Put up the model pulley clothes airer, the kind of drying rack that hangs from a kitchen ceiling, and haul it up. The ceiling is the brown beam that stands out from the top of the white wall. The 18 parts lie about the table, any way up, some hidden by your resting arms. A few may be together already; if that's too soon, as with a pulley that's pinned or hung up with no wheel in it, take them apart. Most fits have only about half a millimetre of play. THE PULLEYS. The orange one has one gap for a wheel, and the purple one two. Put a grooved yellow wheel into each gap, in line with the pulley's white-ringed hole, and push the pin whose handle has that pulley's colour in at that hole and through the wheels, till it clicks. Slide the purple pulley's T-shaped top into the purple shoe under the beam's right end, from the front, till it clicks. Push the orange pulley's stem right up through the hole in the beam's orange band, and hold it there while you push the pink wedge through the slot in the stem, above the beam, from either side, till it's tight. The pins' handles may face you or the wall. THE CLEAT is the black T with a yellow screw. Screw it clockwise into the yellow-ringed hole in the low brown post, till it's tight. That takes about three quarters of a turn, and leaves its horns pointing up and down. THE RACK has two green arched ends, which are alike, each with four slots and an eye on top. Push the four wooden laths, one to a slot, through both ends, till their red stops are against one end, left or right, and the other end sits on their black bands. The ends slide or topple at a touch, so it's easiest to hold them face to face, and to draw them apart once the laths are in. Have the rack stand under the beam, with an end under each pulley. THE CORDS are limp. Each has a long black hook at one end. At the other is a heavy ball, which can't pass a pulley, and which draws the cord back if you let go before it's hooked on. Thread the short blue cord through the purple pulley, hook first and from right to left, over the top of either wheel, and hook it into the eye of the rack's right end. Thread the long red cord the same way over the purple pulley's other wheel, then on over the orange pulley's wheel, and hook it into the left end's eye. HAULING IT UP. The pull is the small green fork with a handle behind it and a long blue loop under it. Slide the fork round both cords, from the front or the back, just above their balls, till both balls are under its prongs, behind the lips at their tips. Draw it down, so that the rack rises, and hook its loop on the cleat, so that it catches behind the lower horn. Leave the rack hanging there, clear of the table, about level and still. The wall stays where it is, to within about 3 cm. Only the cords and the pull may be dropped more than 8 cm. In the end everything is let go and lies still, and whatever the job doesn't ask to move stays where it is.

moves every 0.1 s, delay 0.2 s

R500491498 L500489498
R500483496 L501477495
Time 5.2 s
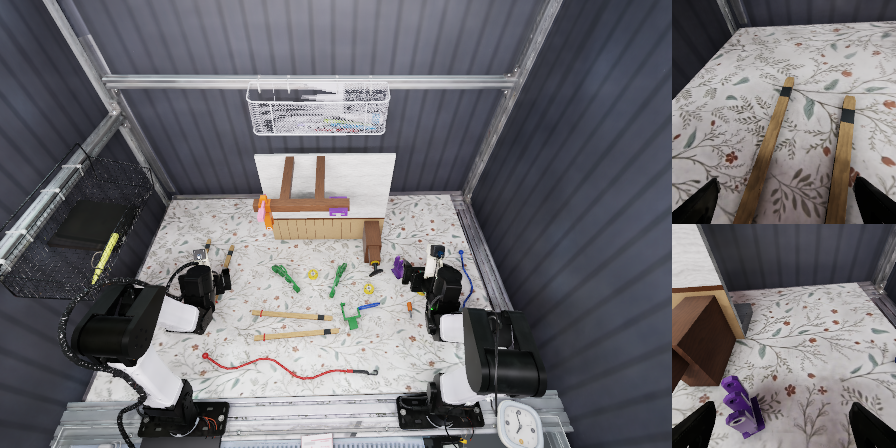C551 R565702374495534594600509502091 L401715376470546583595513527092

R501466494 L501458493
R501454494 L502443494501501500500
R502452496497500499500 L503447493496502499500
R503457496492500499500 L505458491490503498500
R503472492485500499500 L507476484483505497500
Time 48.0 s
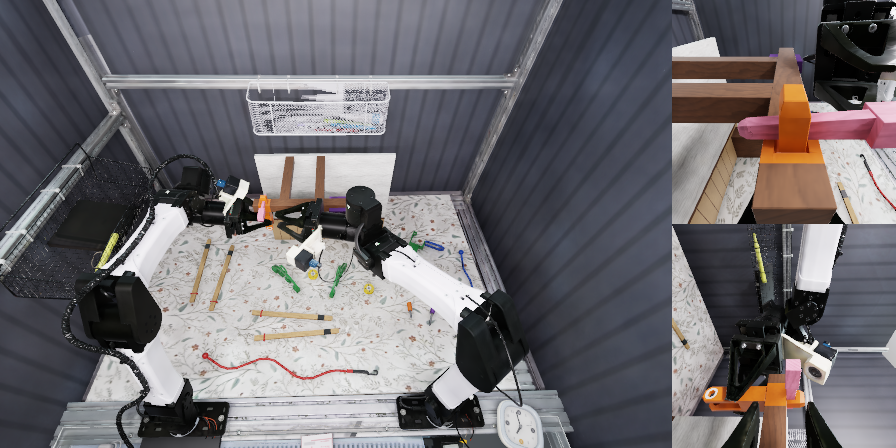C551 R469634358401502517499400504030 L463647372599516500500499400025

R497498505
R497498505
R497498505
R497498504
R498499502
R499498501
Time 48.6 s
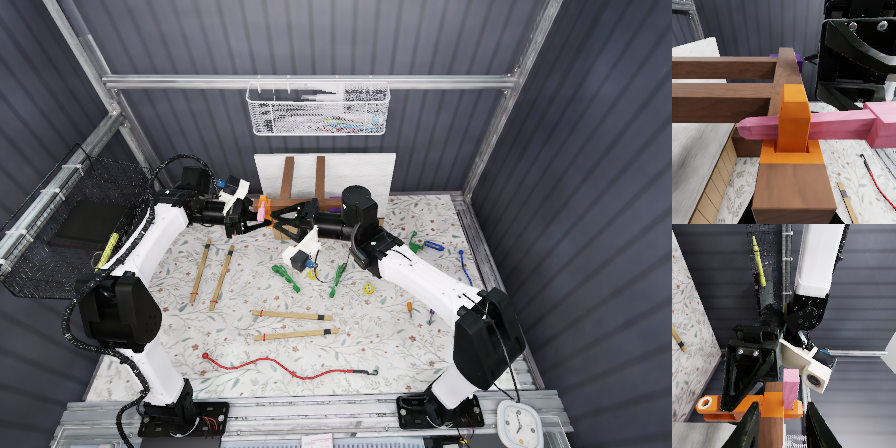C551 R467634358401502517499400502030 L463647372599516500500499400025

R500497500
R500497500
hold
hold
hold
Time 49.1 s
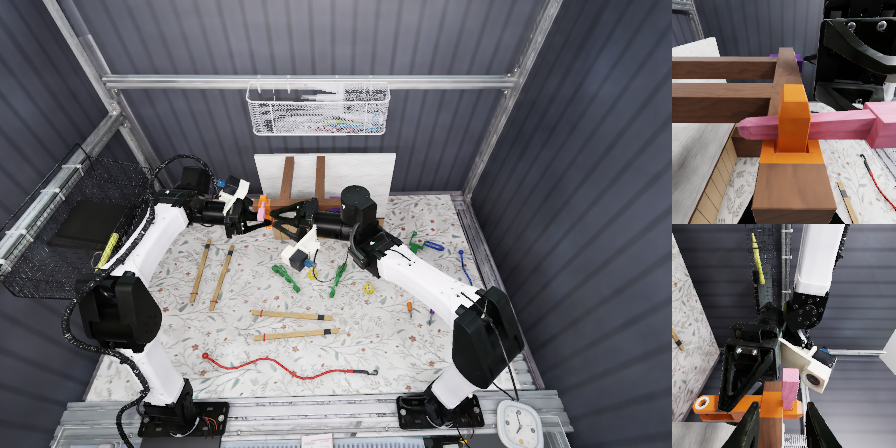C551 R467634359401501517499400501030 L463647372599516500500499400025

hold
hold
R494498500498499501500
R489496501496499501500
R490496500496499501500
R491498501496500500500
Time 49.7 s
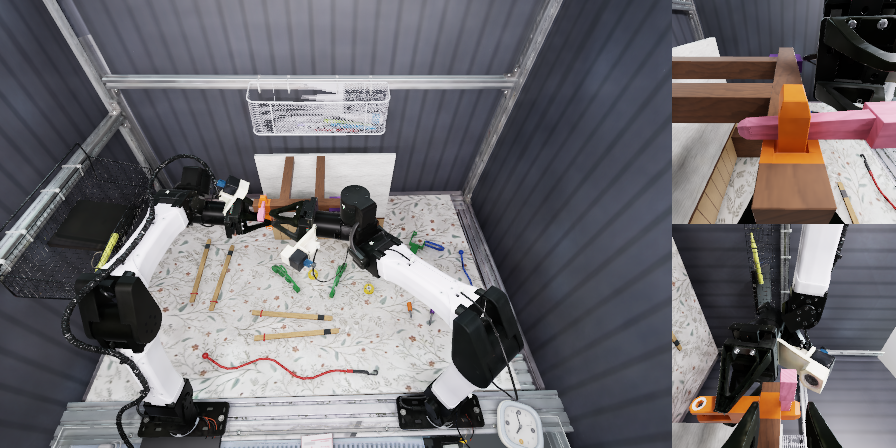C551 R466633359401500517500400501030 L463647372599516500500500400025

R492500501496500500500
R492501502497500500500
R492503502496500499500
R492503502497501499500
R494501502497501500500
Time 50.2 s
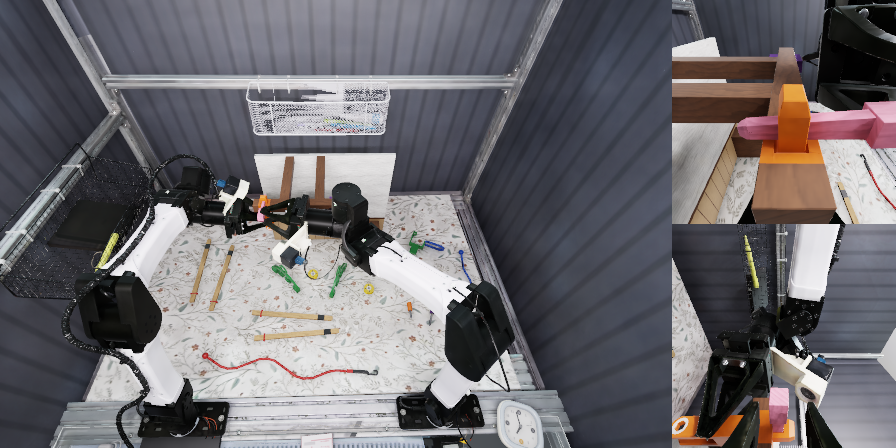C551 R462632359401500515501400502030 L463647372599516500500500400025

R495503501497501499500
R495503502497501499500
R497502502497501499500
R498502501497500499500
R500503501497500499500
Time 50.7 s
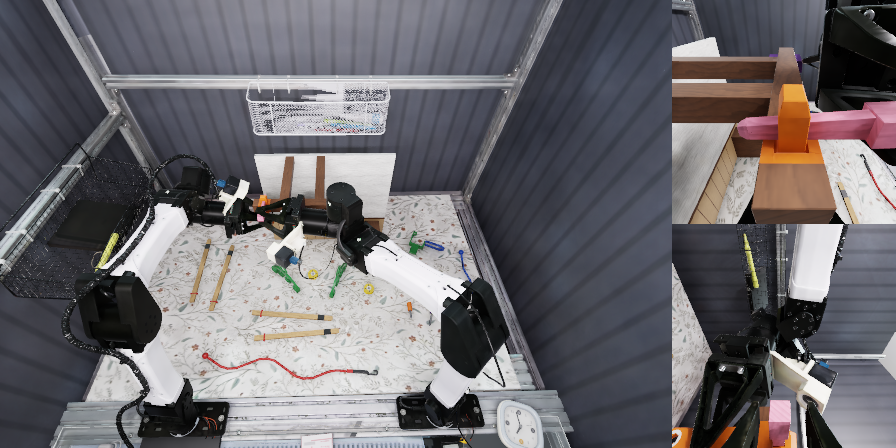C551 R459632359401499516501400501030 L463647372599516500500500400025

R500504501496500499500
R500504501496500499500
R500504501496500499500
R500504501497500499500
R500503500
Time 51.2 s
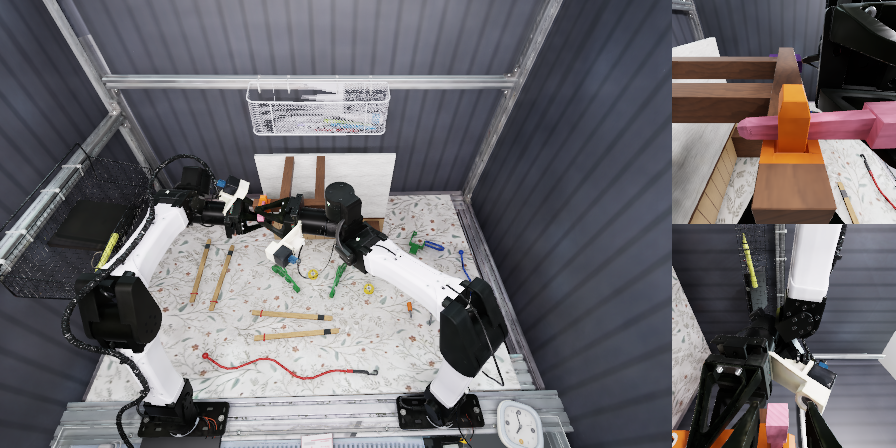C551 R459632359401499516501400502030 L463647372599516500500500400025

R500502500
hold
hold
hold
hold
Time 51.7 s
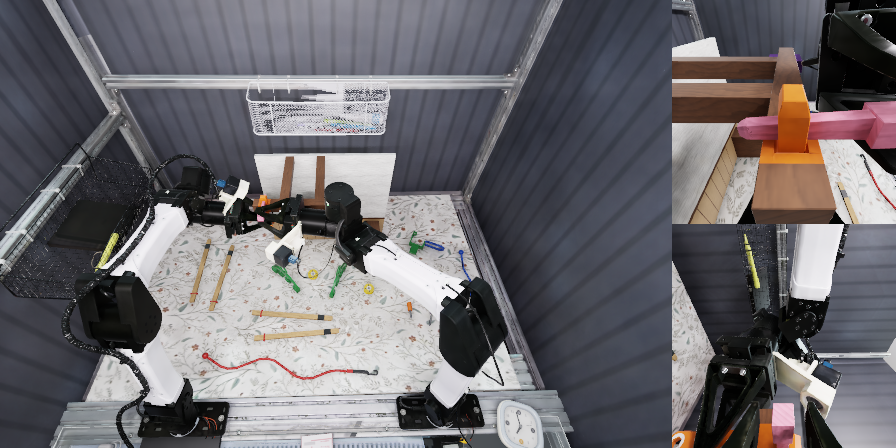C551 R459633360401500516500400504030 L463647372599516500500500400025

hold
R501500500500500500470
R501500500500500500470
R500500500500500500488
R500499500500500500488
R501500500500500500488
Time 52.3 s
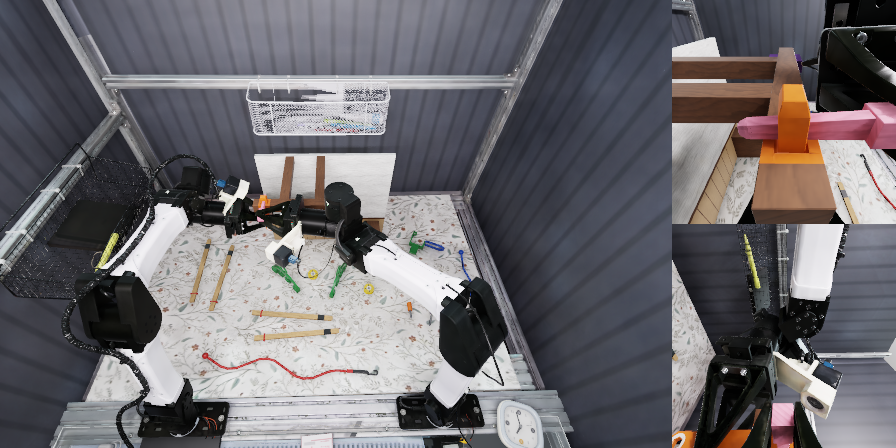C551 R459633360401500516500400505013 L463647372599516500500500400025

R501500500
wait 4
R500500499
R500500498
R500500498
R500500497
R500500496
R500500493
R501500490
R501500487
R501500485
R501500483
R502500480
R502501477
R500500500500500500490
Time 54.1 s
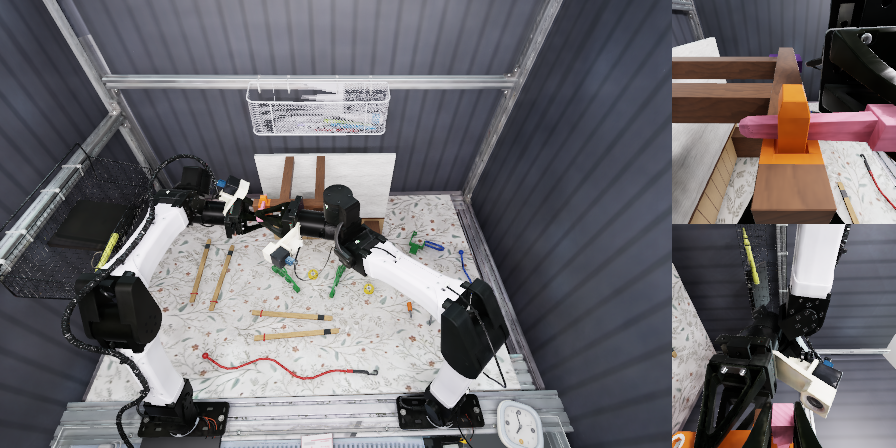C551 R459633359402500520501400504013 L463648372599516500500500400025

R500500500500500500490
hold
R499499497
R503499499499496499490
R505499499499494499490
R501500496499493499490
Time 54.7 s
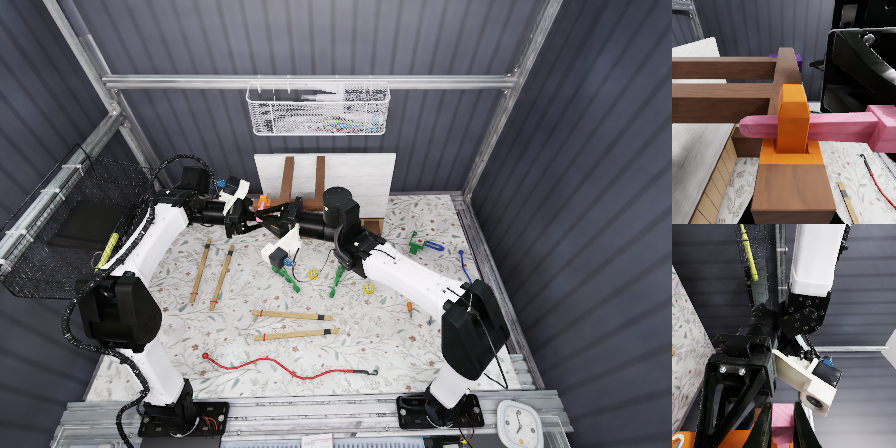C551 R459633360402500521501400504013 L463647372599516500500500400025

R498501493500494499490
R497501495500496500490
R497500496
R497499497
R500498498
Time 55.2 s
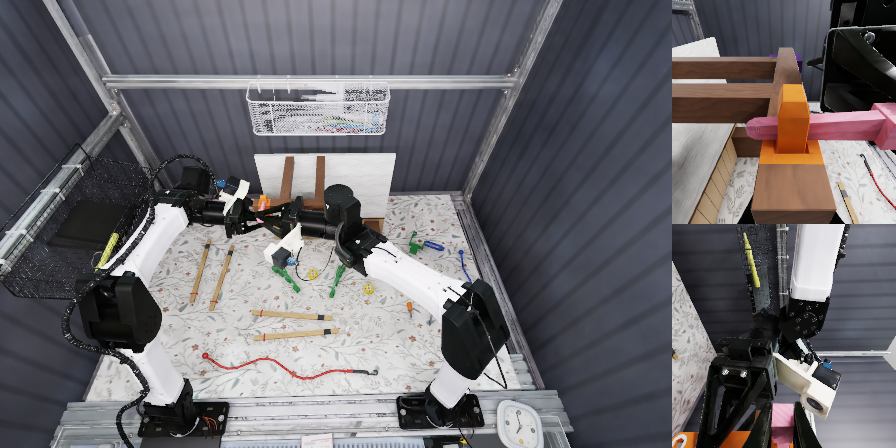C551 R459633359402500518500400504013 L463648372599516500500500400025

R503497500
R504498499
R504500498
R503501498
R502502498
R500501497
R498499496
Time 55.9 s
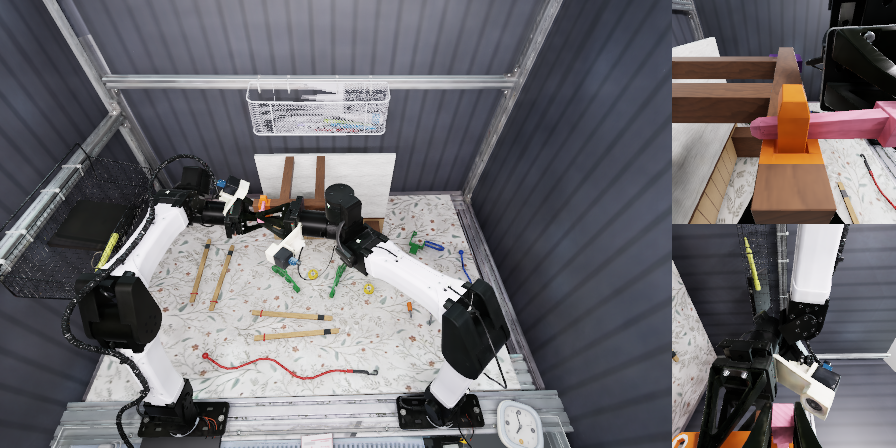C551 R459633358401500516500400505013 L463648372599516500500500400025

R498499496
R498498497
R497497498
R497498498
R497499497
R500500498
R502501499
R503500499
R505499500
R504498498
R503497496
R500498495
R498500494
R498499491
R500499491
R500500488
R500500485
R501500484
R501500484
R501500484
R501500484
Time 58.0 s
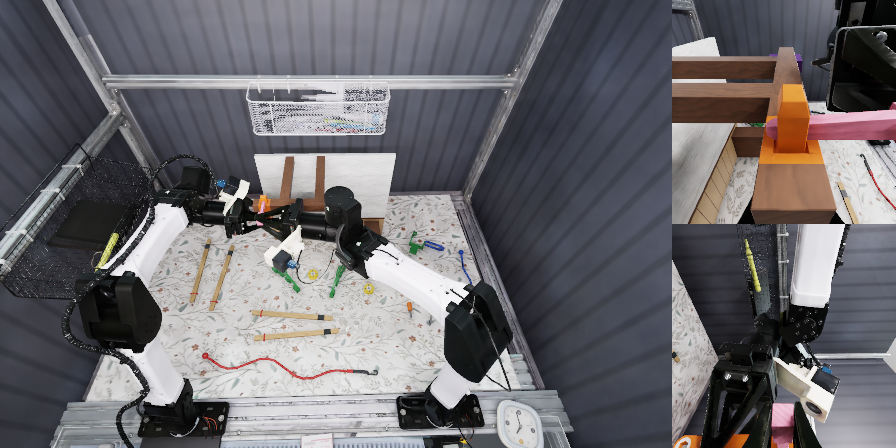C551 R459633356401501516500400505013 L463648372599516500500500400025

R501500484
R501500484
R501500484
R501500485
R502499489
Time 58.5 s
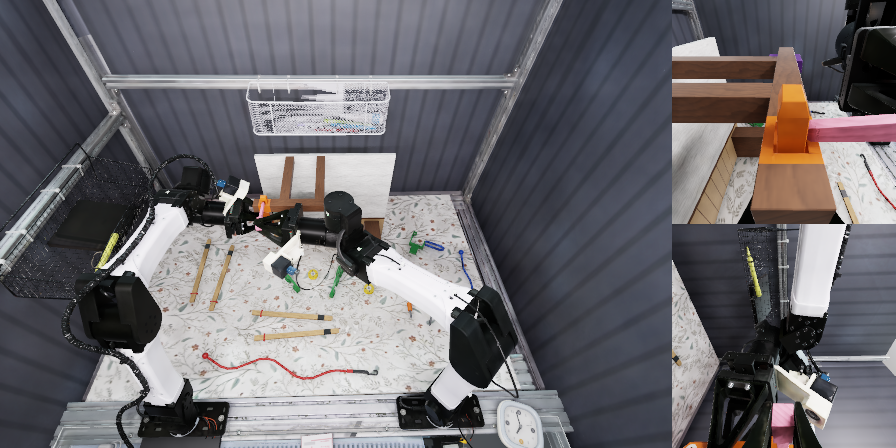C551 R459633352401501515500400505013 L463648372599516500500500400025

R503498493
R504497495
R504498495
R504497495
R504498495
R503497496
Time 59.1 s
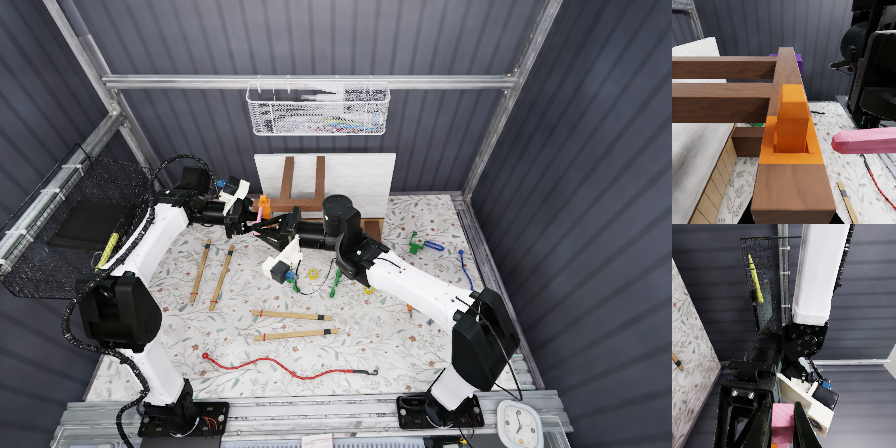C551 R459633350401501515500400505013 L463648372599516500500500400025

R501497497
hold
hold
hold
hold
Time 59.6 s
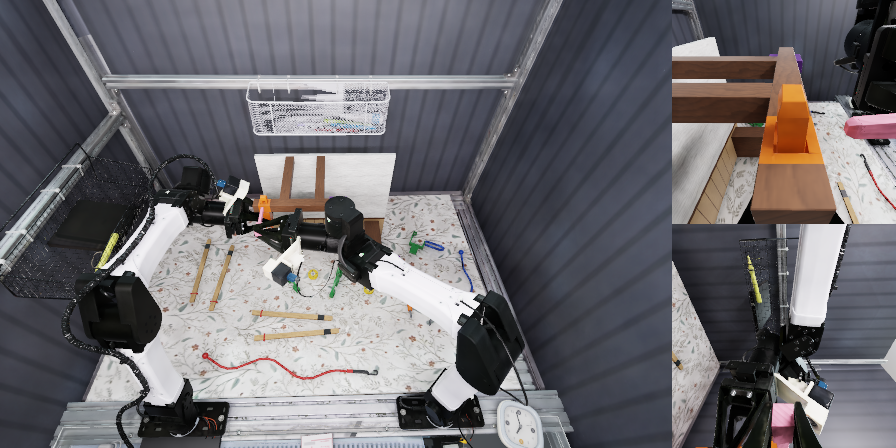C551 R459632349401500515500400504013 L463648372599516500500500400025

L500501500
hold
L500502500
L500503500
L500504500
L500504500
L500506500
L500507500
L500508501
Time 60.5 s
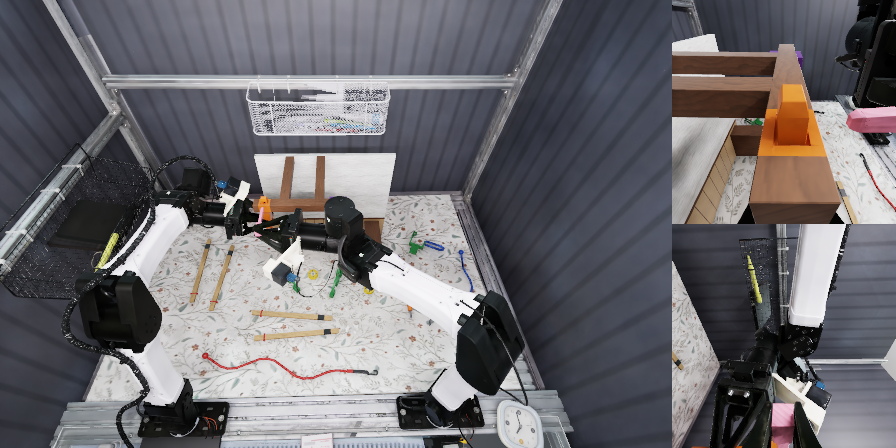C551 R459632349401500515500400504013 L463649371599517500500498400025

L500507501
L500507501
L500508500
L500508501
L500507501
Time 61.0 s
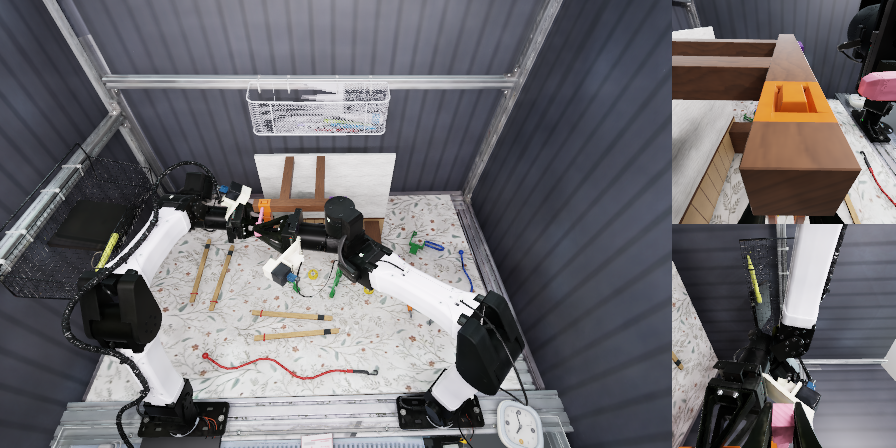C551 R459632349401500515500400504013 L463652371599517500500498400025

L500506501
L500508500
L500508500
L500508500
L500506500
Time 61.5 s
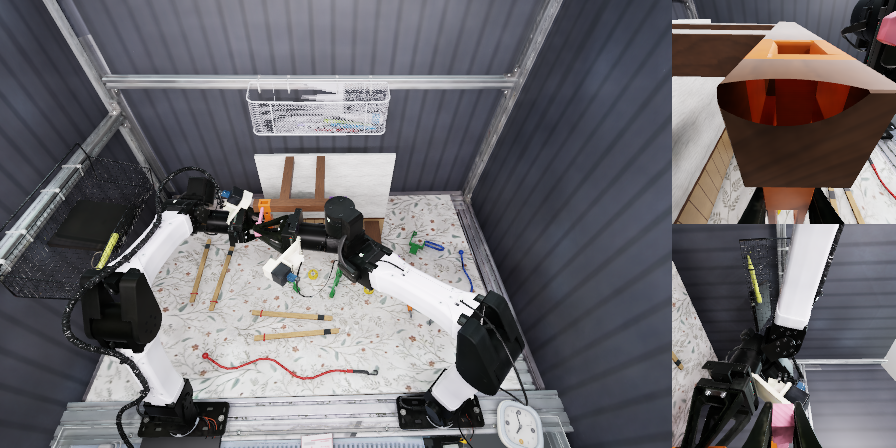C551 R459632349401500515500400504013 L463656371599517500500498400025

L500505500
L501505500
L501505500
L500505500
L500504499
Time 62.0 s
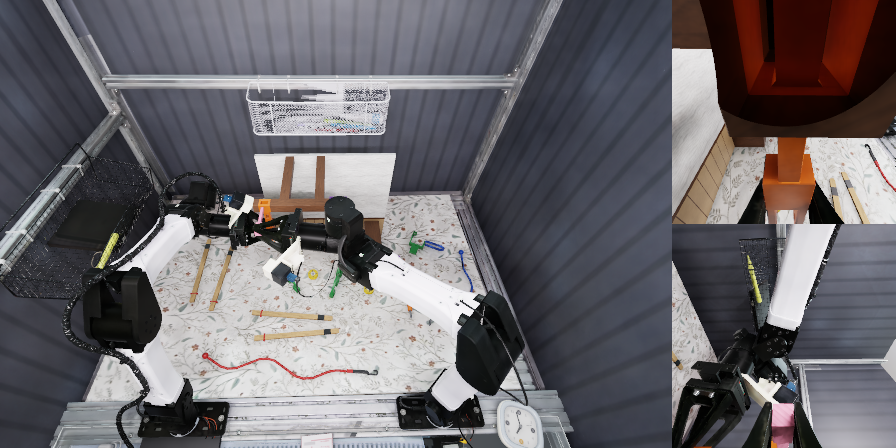C551 R459632349401500515500400504013 L463660372599517500501500400025

hold
hold
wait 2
R501499491499501497490
R501498481499501495490
R504505480498502491490
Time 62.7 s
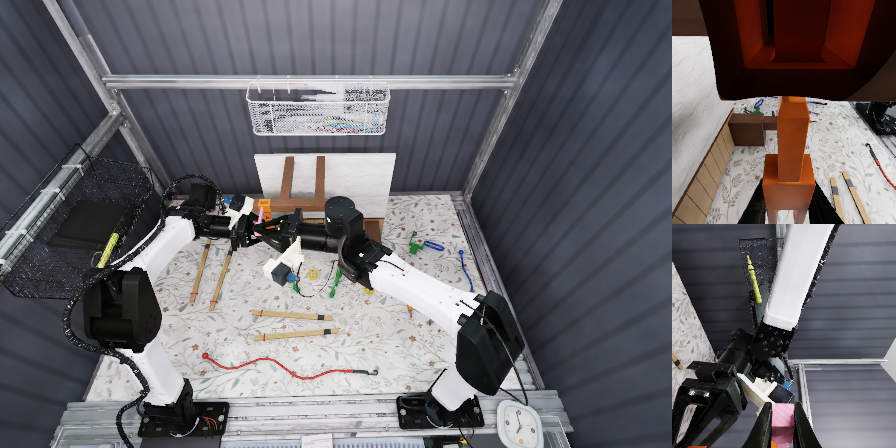C551 R459632349401500515500400504013 L463661372599517501501499400025

R507511484499503489490
R509522492498505486490
R508531495497505484490
R509536494497504482490
R512536493497503481490
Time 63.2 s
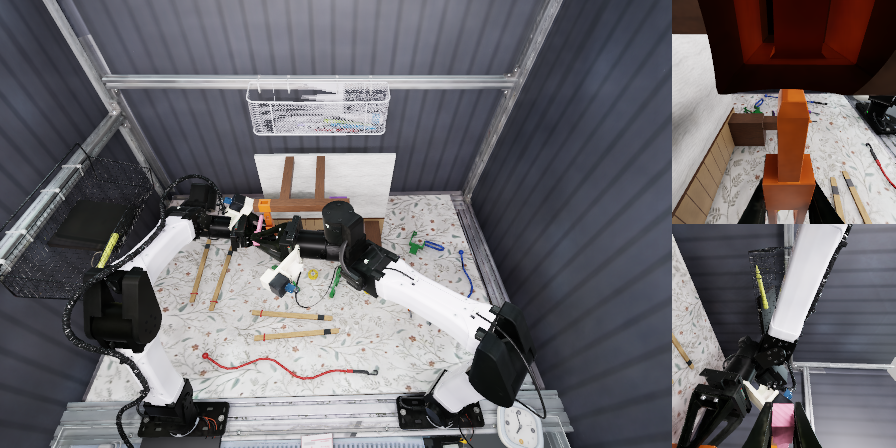C551 R460634342402510517491401506013 L463661372599517501501499400025

R514534492498503481490
R515533491498502481490
R514533490498502481490
R514533491498502481490
R514533492499503482490
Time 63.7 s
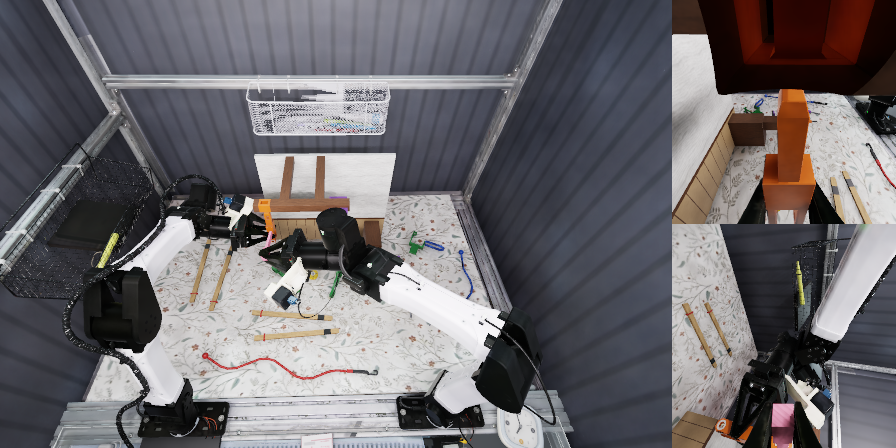C551 R463643340406527519474404510013 L463661372599517501501500400025

R514531492499503482490
R514530492499503482490
R515531492499502482490
R515530493498502482490
R515530493498502482490
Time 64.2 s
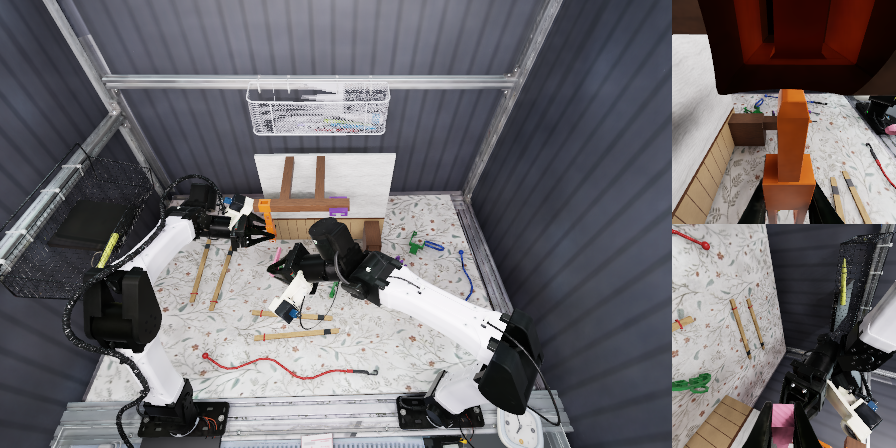C551 R466655337414546521456411513013 L463661372599517501501500400025

R515531493498502481490
R514531493498502481490
R514532493498503481490
R513532494498503481490
R513533495498503480490
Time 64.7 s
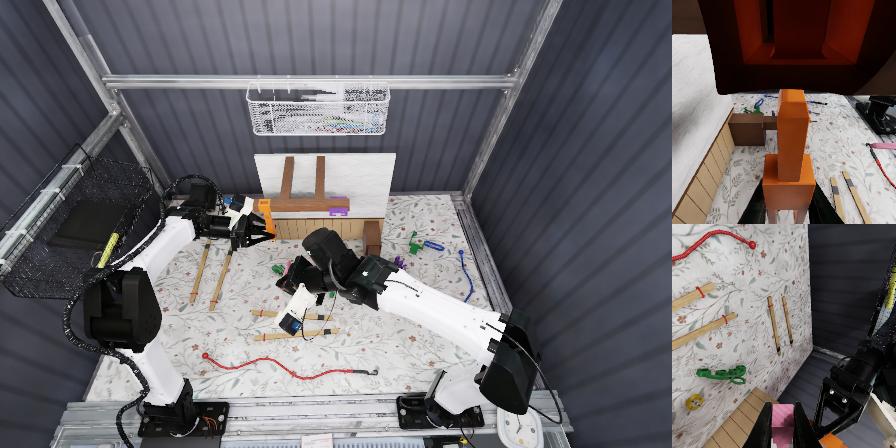C551 R471665333425563522439422517013 L463661372599517501501500400025

R513534495497503480490
R514533496497503480490
R514532495497502480490
R515531495497503480490
R515531494497503481490
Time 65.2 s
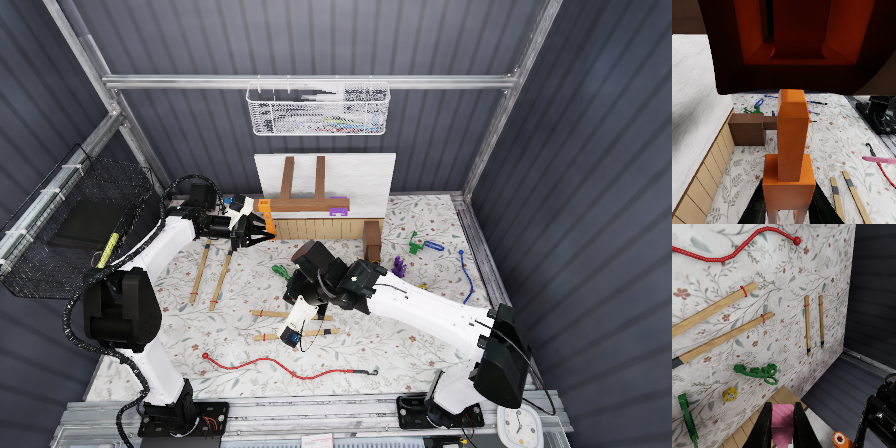C551 R474676331440577522426436521013 L463661372599517501501500400025

R516531493497503480490
R517531493497503480490
R517533494496503480490
R517533494496504480490
R516532495495504480490
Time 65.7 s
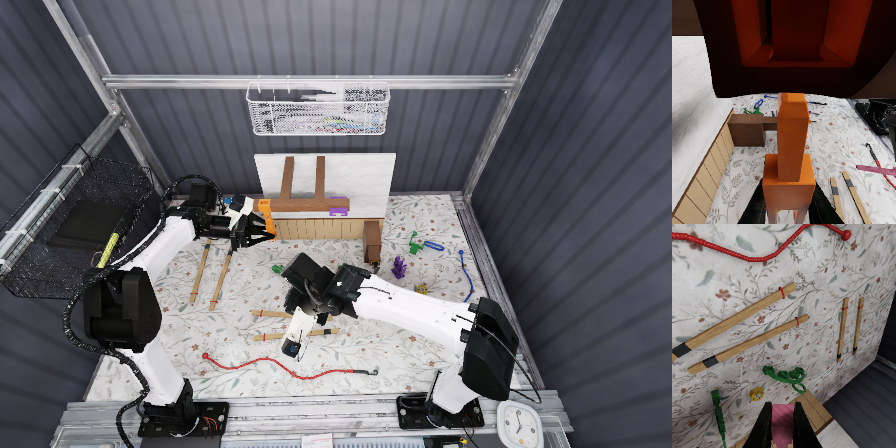C551 R477686328456587522416451524013 L463661372599517500501499400025

R516532494495504480490
R517530496496504480490
R519530497496503479490
R520530498496503478490
R520529498496503478490
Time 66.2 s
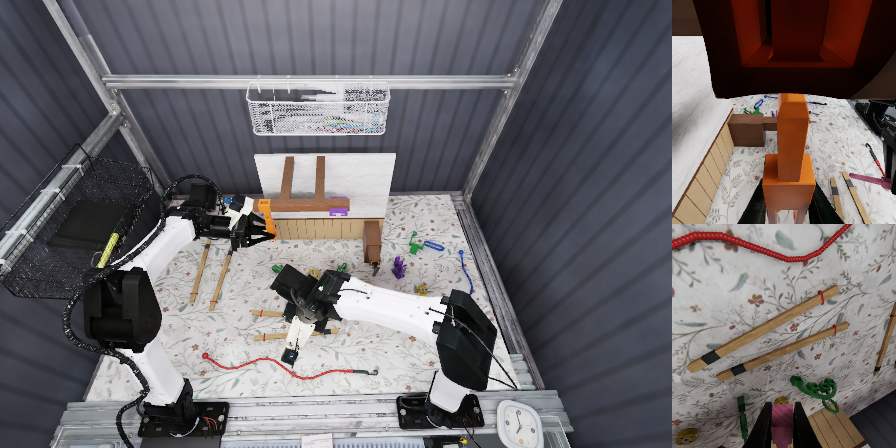C551 R479696327471594521410466529013 L463661372599517500501499400025

R524531507496503476490
R528533516496503474490
R528529519497502476490
R527520528497501480490
R526512533497500483490
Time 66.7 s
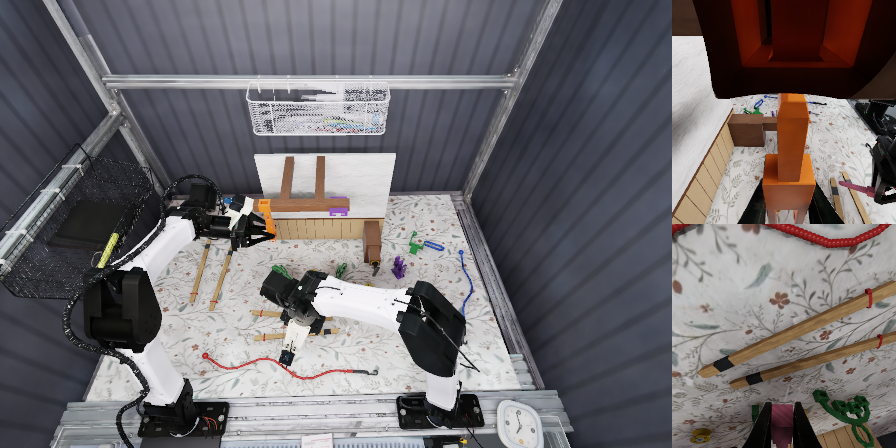C551 R481708331492598519407486534013 L463661372599517500501499400025

R521506531497499487490
R519508531496497488490
R519512528495496488490
R517513525494496489490
R518519518494496490490
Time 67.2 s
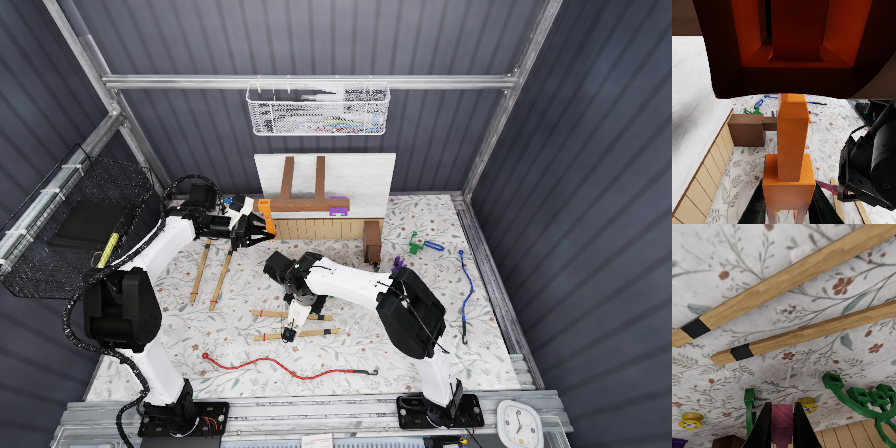C551 R482710347498598521407490536013 L463661372599517500501499400025

R518521509494496490490
R516523504494496491490
R513522503495496492490
R513519502495497493490
R513517499495498493490
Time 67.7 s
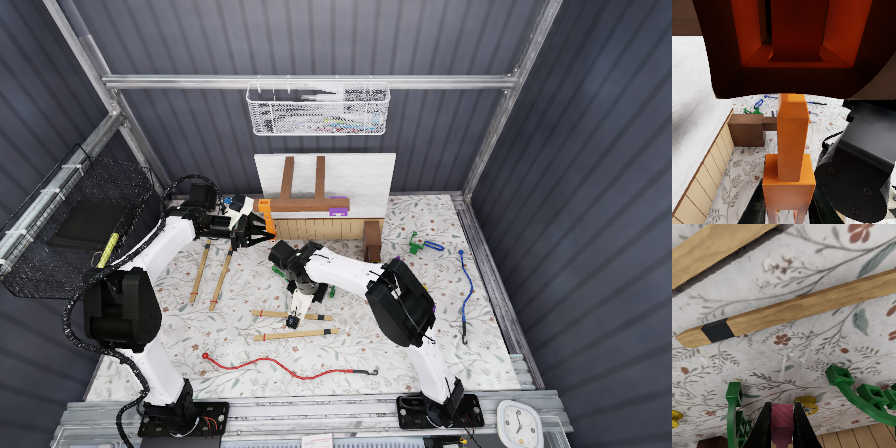C551 R484714354500598520407493536013 L463661372599517500501499400025

R514518496495498492490
R515520494494498492490
R516522493494498491490
R517524492494498491490
R518522491493498491490
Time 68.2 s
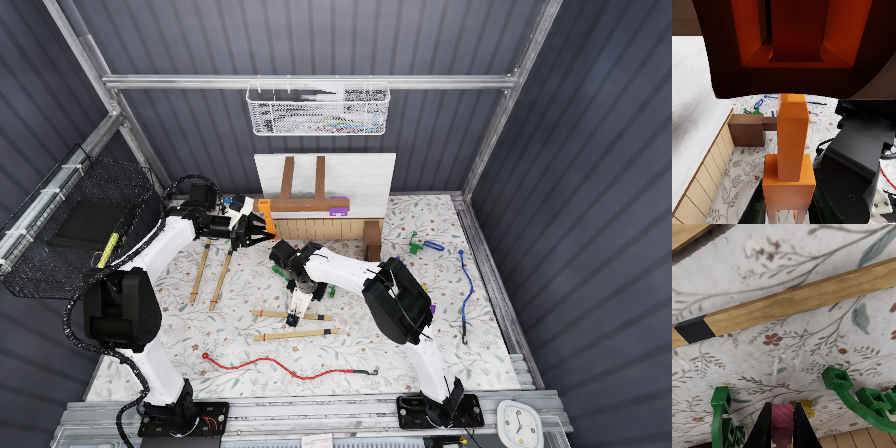C551 R483717356499598522407491535013 L463661372599517500501499400025

R518519491493498491490
R518516491493498491490
R518515491493498491490
R519515491493498491490
R518515491493498491490
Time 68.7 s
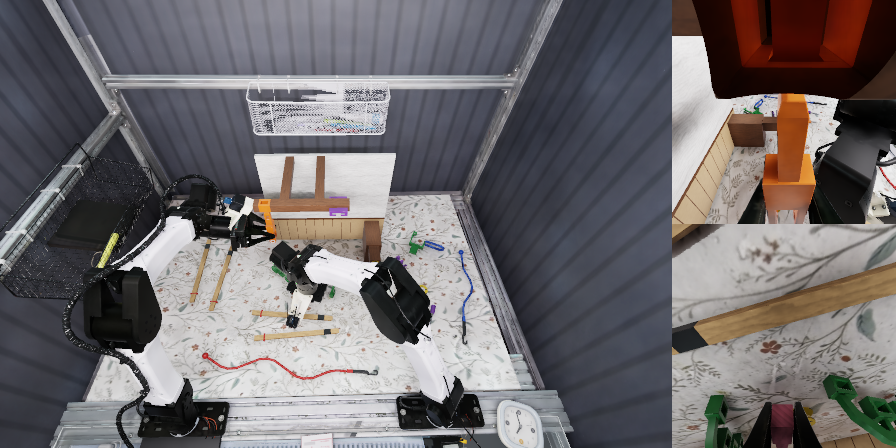C551 R482718356499598522407491535013 L463661372599517500501499400025

R518513491494499491490
R515509491495499493490
R510503492496499495490
R506501495498499497490
R503499498
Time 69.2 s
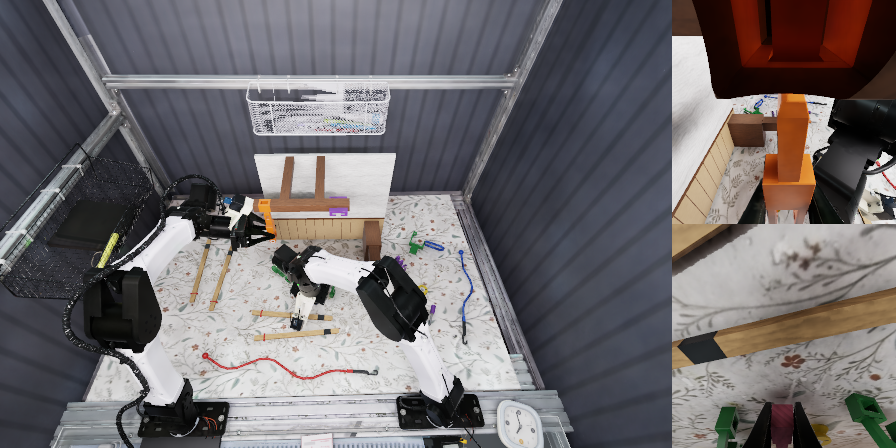C551 R486722354505598517406499534013 L463661372599517500501499400025

hold
hold
hold
hold
hold
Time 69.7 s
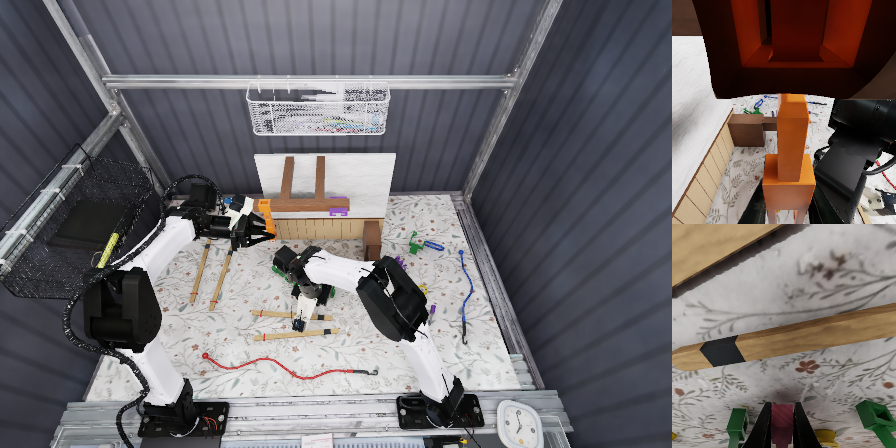C551 R487722354506599516406501533013 L463661372599517500501499400025

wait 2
R499501501
R499502501
R499504501
R499505501
R499506501
R499507501
R499506501
R499506501
R498505501
R498504501
R499504501
